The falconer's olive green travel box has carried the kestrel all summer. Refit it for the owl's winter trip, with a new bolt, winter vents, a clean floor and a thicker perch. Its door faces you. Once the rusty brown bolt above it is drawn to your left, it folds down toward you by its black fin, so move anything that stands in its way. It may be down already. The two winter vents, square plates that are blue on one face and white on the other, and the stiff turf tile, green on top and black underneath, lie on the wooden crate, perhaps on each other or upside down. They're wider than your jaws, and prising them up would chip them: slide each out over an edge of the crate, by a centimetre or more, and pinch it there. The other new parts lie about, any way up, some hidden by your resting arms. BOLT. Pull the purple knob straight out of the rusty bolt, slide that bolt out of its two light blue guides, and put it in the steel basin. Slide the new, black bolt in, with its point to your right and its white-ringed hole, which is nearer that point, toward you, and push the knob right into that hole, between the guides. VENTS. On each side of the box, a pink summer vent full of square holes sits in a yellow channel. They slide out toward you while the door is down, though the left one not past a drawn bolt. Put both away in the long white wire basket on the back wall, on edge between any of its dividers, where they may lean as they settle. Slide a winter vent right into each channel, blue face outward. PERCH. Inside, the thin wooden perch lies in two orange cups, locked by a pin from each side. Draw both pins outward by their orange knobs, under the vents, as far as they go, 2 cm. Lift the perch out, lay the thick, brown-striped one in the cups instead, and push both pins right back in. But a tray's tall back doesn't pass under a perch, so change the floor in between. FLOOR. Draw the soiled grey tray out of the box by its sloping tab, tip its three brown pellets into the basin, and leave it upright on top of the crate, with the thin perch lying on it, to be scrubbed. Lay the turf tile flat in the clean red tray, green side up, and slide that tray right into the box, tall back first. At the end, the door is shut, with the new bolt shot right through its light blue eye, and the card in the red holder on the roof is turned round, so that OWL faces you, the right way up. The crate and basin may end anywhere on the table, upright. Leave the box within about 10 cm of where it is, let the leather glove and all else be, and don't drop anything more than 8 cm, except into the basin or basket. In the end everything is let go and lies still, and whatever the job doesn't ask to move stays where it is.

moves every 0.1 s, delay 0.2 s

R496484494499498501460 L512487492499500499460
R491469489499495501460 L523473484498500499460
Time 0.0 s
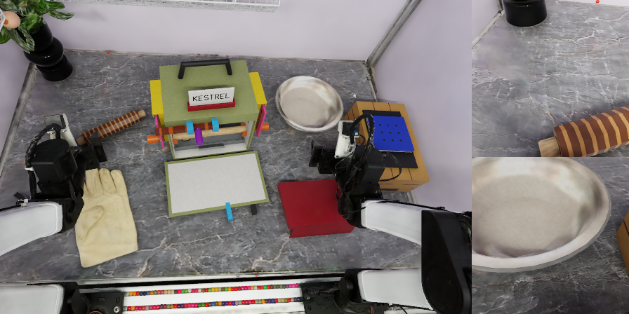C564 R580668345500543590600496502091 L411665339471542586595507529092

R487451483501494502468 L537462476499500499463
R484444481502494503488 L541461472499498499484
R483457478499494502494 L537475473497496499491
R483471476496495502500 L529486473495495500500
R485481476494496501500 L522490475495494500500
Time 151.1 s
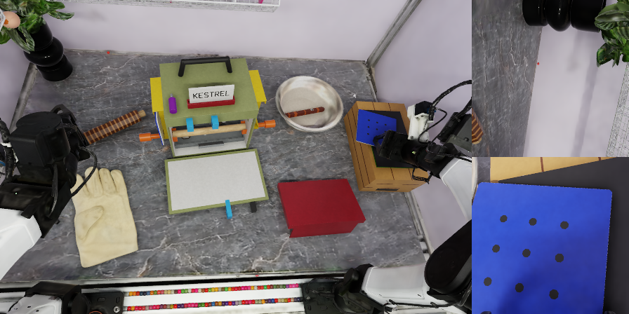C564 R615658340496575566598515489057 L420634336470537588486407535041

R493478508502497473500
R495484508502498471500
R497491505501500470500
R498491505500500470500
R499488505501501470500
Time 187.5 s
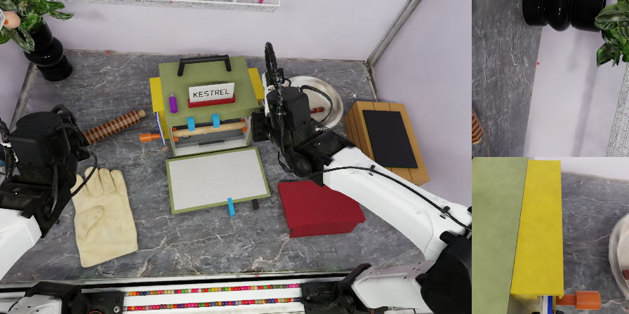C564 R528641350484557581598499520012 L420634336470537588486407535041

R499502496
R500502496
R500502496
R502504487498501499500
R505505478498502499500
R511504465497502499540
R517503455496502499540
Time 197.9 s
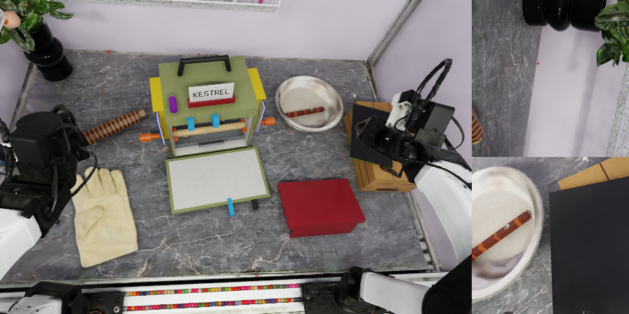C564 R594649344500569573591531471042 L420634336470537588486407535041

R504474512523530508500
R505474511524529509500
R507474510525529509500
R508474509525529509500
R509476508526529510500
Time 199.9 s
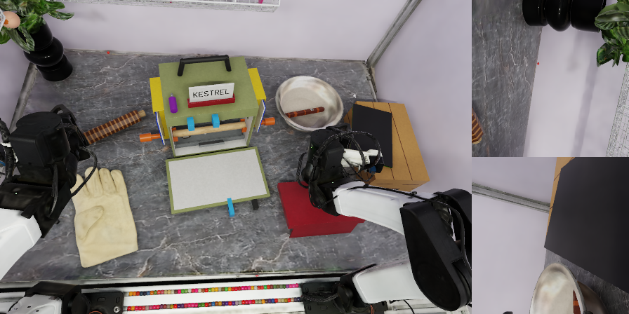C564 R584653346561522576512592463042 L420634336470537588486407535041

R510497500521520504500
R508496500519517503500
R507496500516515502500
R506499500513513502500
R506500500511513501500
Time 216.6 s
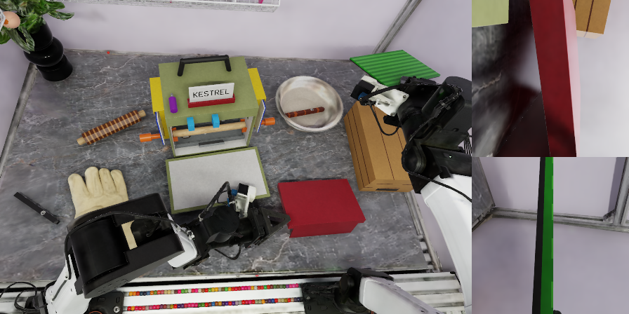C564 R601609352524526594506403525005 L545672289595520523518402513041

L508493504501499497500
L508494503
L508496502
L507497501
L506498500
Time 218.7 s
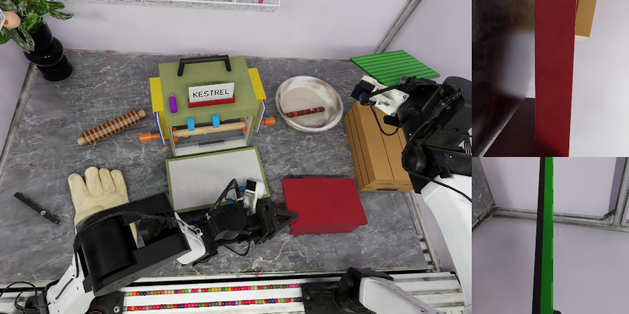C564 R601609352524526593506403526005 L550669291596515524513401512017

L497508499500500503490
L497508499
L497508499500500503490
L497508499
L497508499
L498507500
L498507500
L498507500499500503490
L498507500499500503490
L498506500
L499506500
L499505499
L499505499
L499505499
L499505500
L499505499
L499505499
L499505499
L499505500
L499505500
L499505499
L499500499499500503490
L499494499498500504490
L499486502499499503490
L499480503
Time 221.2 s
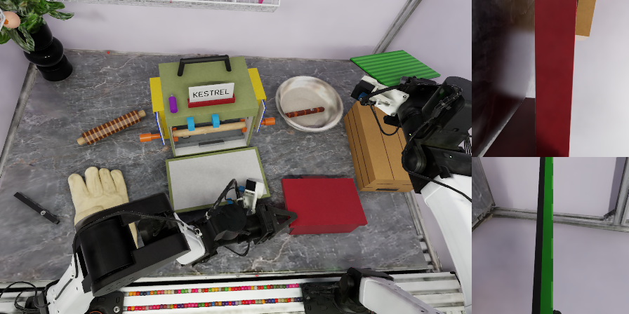C564 R601609352524526593506403526005 L550669291596516524513402511017

L497468505500500497490
L495456506501500492490
L492445509503500488490
L491436513504499484490
L497439511505500483490
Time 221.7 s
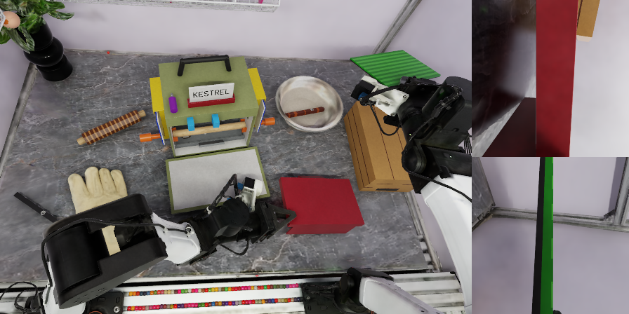C564 R601609352524526593506403526005 L548666291594523524520403513017

L503442509505500482490
L508444507506500481490
L509445506506500481490
L509445506506500481490
L509444506506500481490
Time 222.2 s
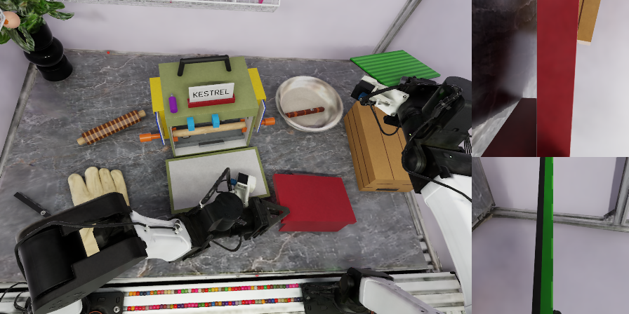C564 R601609352524526593506403526005 L543664293594526524523404515017

L509445507506500481490
L509446506506500481490
L510450505507500482490
L509456503507500483490
L509458503507500484490
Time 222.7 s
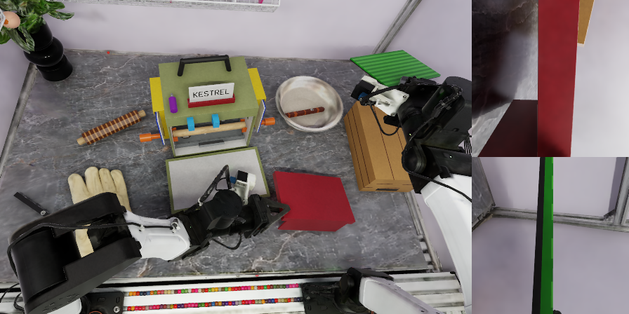C564 R601609352524526593506403526005 L543661294594525524521404516016

L508460502507501485490
L506463502507501486490
L505468501506501488490
L503475500505500490490
L502482501504500492490
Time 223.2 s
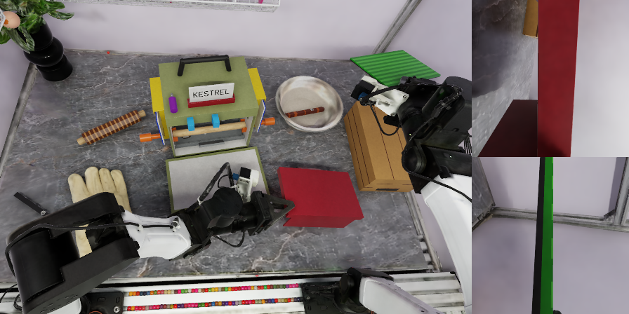C564 R601609352524526593506403526005 L545656294595518524515402514016

L501487501503500494490
L500492501502499496490
L500497500
hold
L499504501
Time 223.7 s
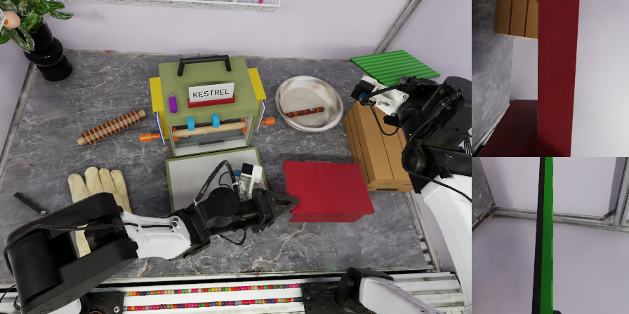C564 R601609352524526593506403526005 L546649295596509525507401510016

L499505501
L499506501
L499505501
L499505500
L500505501507501504490
L500504502515502506490
L500504502522504509490
L501503502525505510490
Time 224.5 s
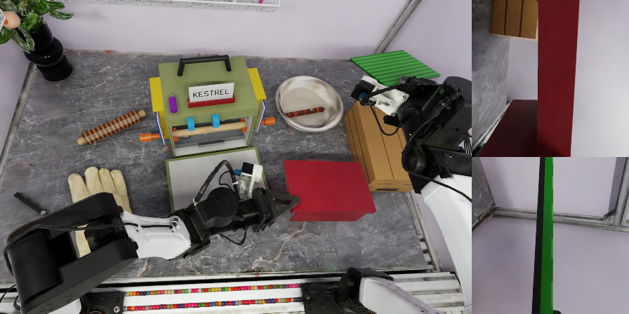C564 R601609352524526593506403526005 L546649295596508525506400507016

L501502503527505510490
L502499503528506510490
L503497503529506509490
L503496503529507509490
L503495503529507509490
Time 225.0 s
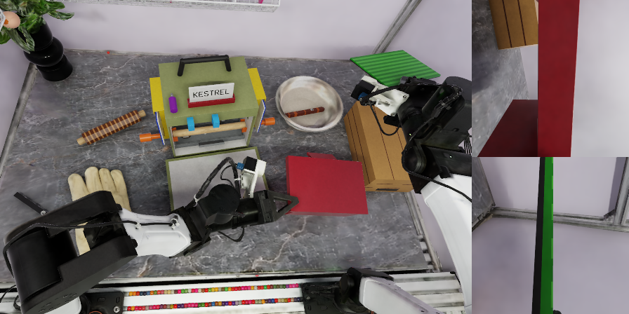C564 R601609352524526593506403526005 L545651296596511524516403483016

L503495503529507509490
L502495502529508509490
L502495503529508509490
L502495503529508509490
L503495503529508508490
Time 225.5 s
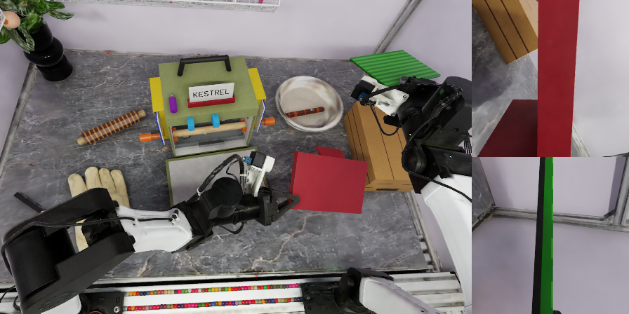C564 R601609352524526593506403526005 L546651298596515522524417449016

L503495503529509508490
L503495503529509508490
L502496504529509508490
L502497503529509508490
L502498503529509508490
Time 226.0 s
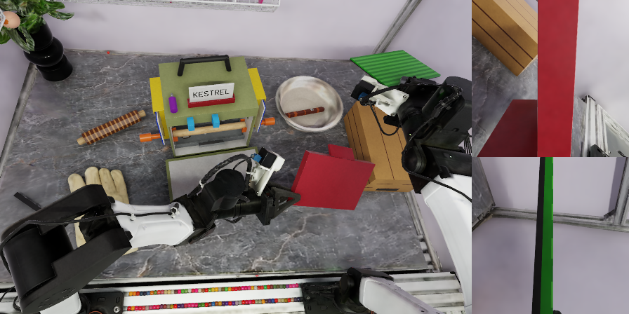C564 R601609352524526593506403526005 L547650300596518520526440424016

L503498503529510508490
L503499504529510508490
L503500504529510508490
L502502504528510508490
L502505503527510508490
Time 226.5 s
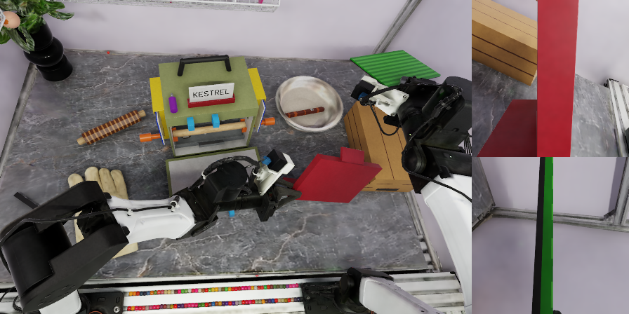C564 R601609352524526593506403526005 L547649302596520518523471407016

L503506504527510508490
L503508504527510508490
L503509505527510508490
L503513505526511509490
L503516505526511509490
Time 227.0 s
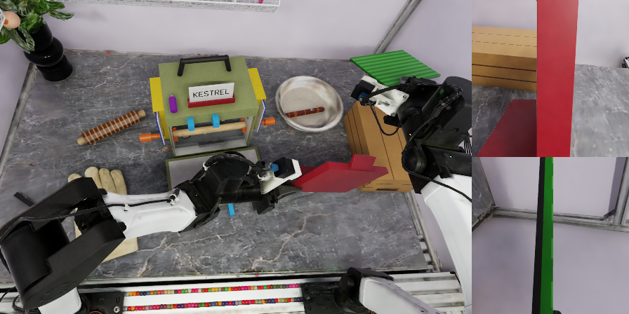C564 R601609352524526593506403526005 L548647305597520516515506401016

L504518504525511510490
L503520504525511510490
L503520503525511510490
L503519504525511509490
L503520505525511509490
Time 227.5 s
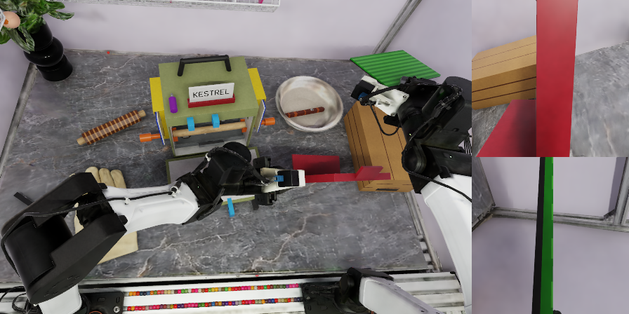C564 R601609352524526593506403526005 L548646308597522514504539408016

L503520505524512508490
L503520505524512508490
L503519504524512508490
L503519504524512508490
L503519503524512508490
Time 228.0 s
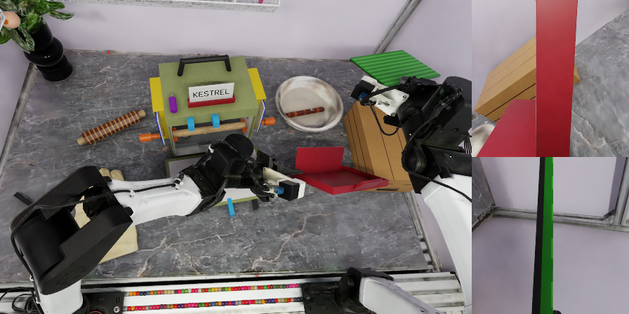C564 R601609352524526593506403526005 L549647311596524512494565424016

L502521504524512508490
L502522504523512508490
L502523504523513508490
L502522504523513508490
L502522504523513507490
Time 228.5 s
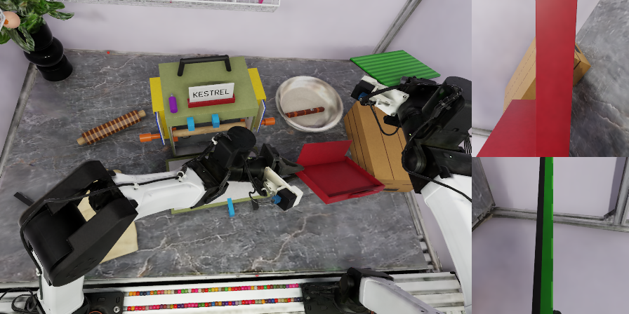C564 R601609352524526593506403526005 L550648314596525511483585451016

L502524504522513507490
L503527505522514507490
L504532505516513507490
L504534505511512506490
L503534502505510505490
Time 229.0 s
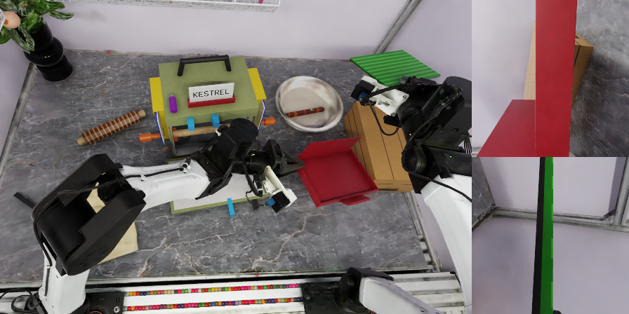C564 R601609352524526593506403526005 L552650319596526508475596486016

L502532500500508505490
L501528498498507504490
L502524498496506504490
L501523499495506504490
L501524499495505504490
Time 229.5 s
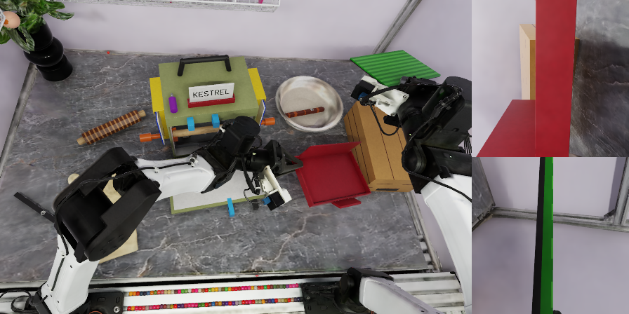C564 R601609352524526593506403526005 L553656321596528505472596498016

L500526499494505504490
L499526497494504504490
L499523496494504504490
L499519496495504504490
L499516495495504503490
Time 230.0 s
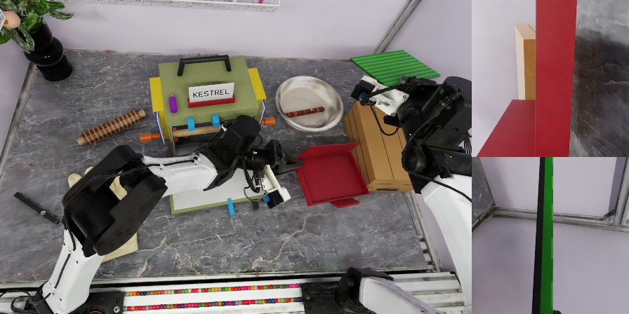C564 R601609352524526593506403526005 L554658323596528503472596499016

L499516496495504503490
L499517495494504504490
L498516496495503504490
L498512496496502503490
L499507497497501502490
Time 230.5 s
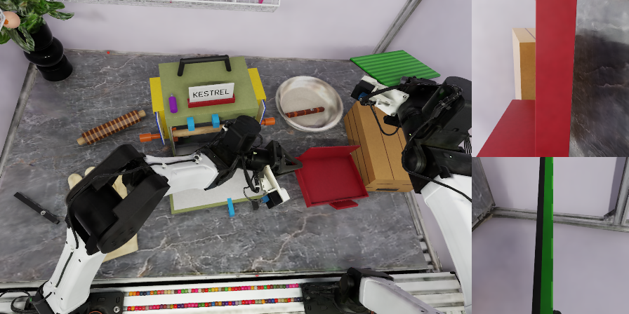C564 R601609352524526593506403526005 L554660323596529501471596498016

L500503498
L500501500
hold
hold
hold
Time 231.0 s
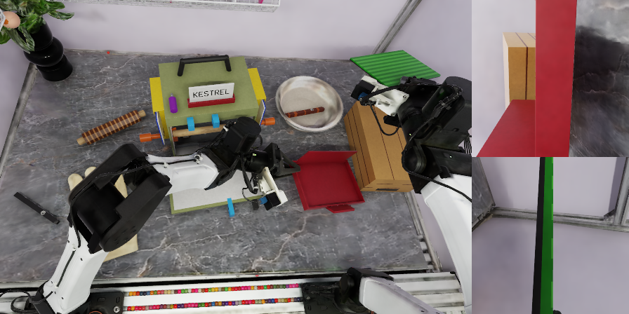C564 R601609352524526593506403526005 L553663321595531498469595495016

L501502501
L501506501500501500490
L501509501
L501510501499501500490
L501510502
L502508502500501499490
L501504502
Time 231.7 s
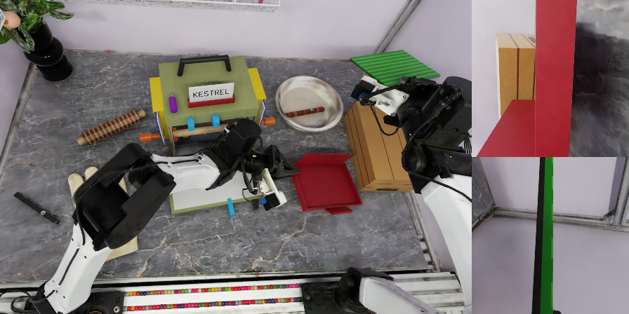C564 R601609352524526593506403526005 L554666322595533497467594494016

L500503501
L500503500500500500514
L500503500500500500514
L500502500500500500512
L499502501
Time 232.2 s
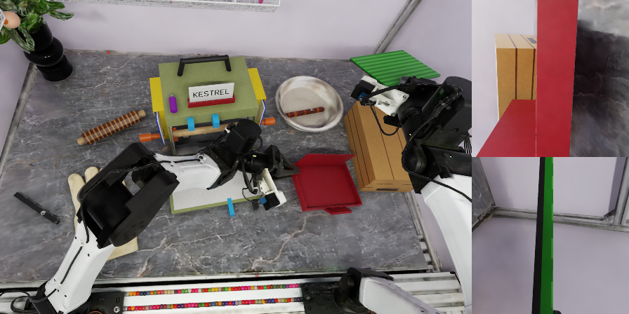C564 R601609352524526593506403526005 L554667322595532496468595494022

L500501501
hold
L499507503502497505500
L499512506504495511500
L499515509506493514500
L498515510506492516500
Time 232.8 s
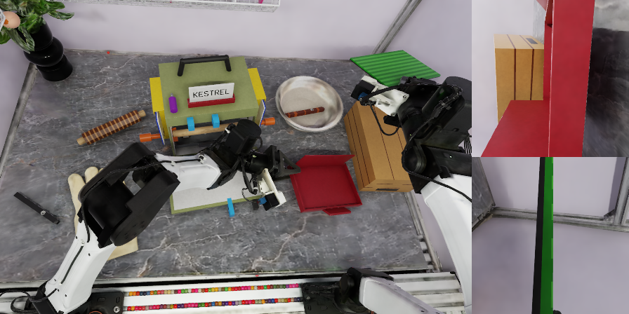C564 R601609352524526593506403526005 L554668322594533496467594495028

L497516510505491517500
L498516508503491518500
L499515508501492517500
L498516508500492516500
L497520507498491516500
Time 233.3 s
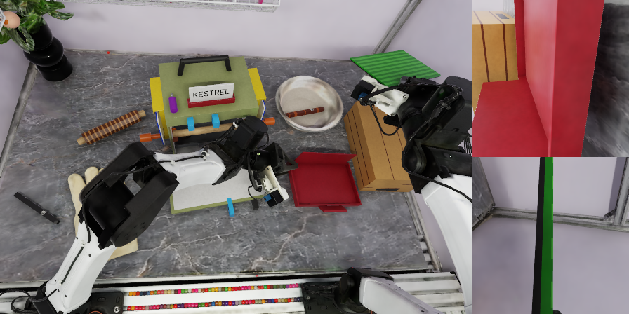C564 R601609352524526593506403526005 L554672328588546507454589496028

L495525506496491517500
L495522501496493514500
L497518501497494512500
L498515500498495511500
L500512501498495509500
